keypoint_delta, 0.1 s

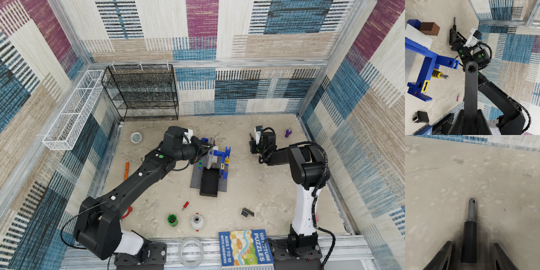R 280 901 649, -13 59 80, 99 0 16, 47. L 18 656 448, 81 41 42, 36 -91 19, 14. Camera 915, -2 79 62, 100 2 0

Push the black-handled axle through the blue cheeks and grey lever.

R497500501504498503496499501 L500500500495512497505488503
